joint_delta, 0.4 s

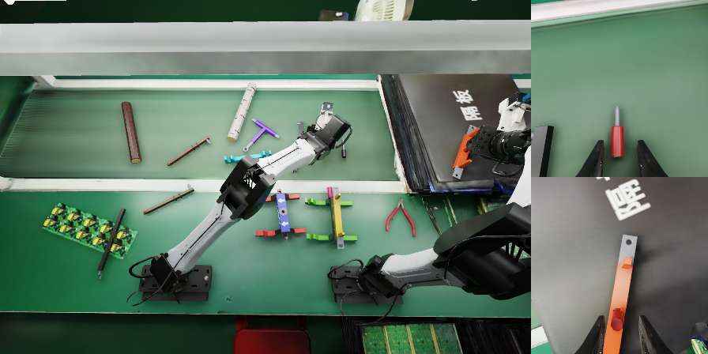R joints -43 95 88 -55 -11 -20, 319 -527 221, 47 -19 -86, -36 -93 1, 33. L joints -48 160 135 -21 -27 -26, 502 -182 13, 74 -17 -65, -22 -98 0, 31. Camera 3 5 773, 38 2 -92, 1 -100 -2

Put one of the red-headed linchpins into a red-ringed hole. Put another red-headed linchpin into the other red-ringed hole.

R505501487499507508499 L504502509499502502499
